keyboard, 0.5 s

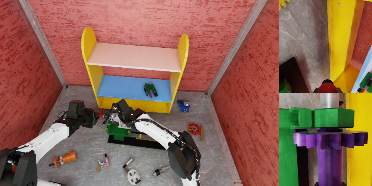R -71 743 454, -25 81 52, 10 -51 85, 25. L -223 739 466, 38 68 63, 9 -70 70, 20. Camera 882, 2 75 66, 100 -3 0

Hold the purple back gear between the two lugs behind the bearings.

R> x24 L> d14 s1 x20
